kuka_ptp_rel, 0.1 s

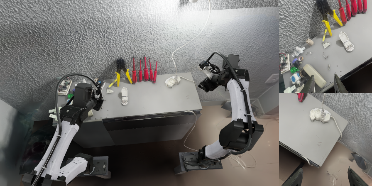R joints -13 92 91 -64 -17 -46, 374 -344 233, 47 20 -86, 58 -80 13, 71. L joints -17 63 62 -43 -3 19, 312 230 252, 72 -15 -68, -44 -86 -28, 29. Camera -113 31 996, 50 -2 -87, -5 -100 -1

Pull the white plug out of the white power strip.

R: PTP_REL {A1 0.17, A2 2.38, A3 0.80, A4 0.89, A5 -0.90, A6 -3.82}
R: GRIP(64.2)
L: PTP_REL {A1 -2.02, A2 0.06, A3 -2.56, A4 4.32, A5 -0.48, A6 2.30}
L: GRIP(11.2)
